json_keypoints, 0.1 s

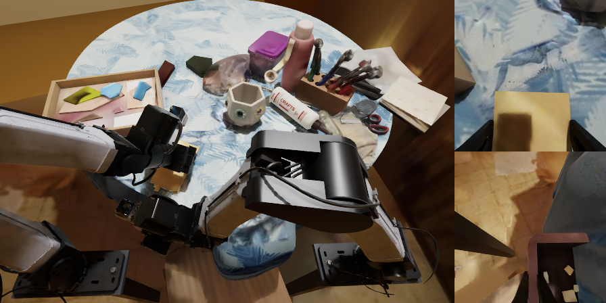R 107 193 -48, 24 67 -70, 94 -33 0, 10. L 287 112 29, 57 -26 -78, -38 -92 2, 80. Camera -84 8 558, 57 -4 -82, -4 -100 2
{"right": {"points": [79.0, 112.2, 37.0, 93.4, 197.5, -47.5, 121.2, 187.6, -47.5]}, "left": {"points": [218.1, 142.3, 122.1, 267.5, 65.4, 29.7, 305.8, 157.7, 27.4]}}

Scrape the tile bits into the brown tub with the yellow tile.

{"right": {"points": [79.0, 112.4, 37.1, 97.9, 195.8, -47.6, 116.7, 189.1, -47.6]}, "left": {"points": [190.9, 155.5, 121.9, 253.3, 101.3, 30.0, 272.6, 156.8, 29.2]}}
